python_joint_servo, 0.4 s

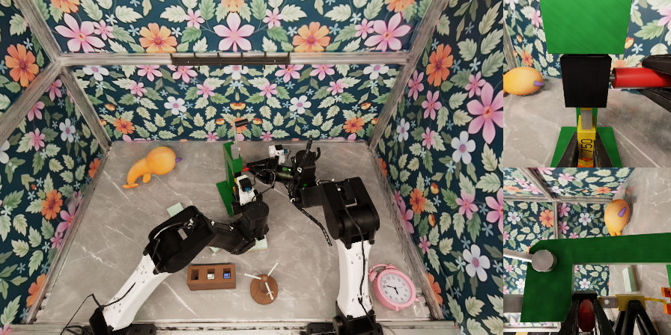R joints 12 124 68 56 -62 88, 465 -54 172, 28 96 -1, 1 -1 -100, 12. L joints -54 142 80 60 -75 -2, 438 -13 112, 93 37 1, 37 -93 0, 13. Camera -125 -60 885, 64 0 -77, -1 -100 -1
right.servo_j([0.216, 2.173, 1.180, 0.971, -1.075, 1.536])
right.gripper.move(0.012)
left.servo_j([-0.936, 2.470, 1.404, 1.039, -1.312, -0.033])
left.gripper.move(0.013)

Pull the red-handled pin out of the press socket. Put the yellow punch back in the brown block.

right.servo_j([0.233, 2.160, 1.156, 0.977, -1.036, 1.536])
right.gripper.move(0.001)
left.servo_j([-0.942, 2.464, 1.395, 1.038, -1.319, -0.034])
left.gripper.move(0.004)
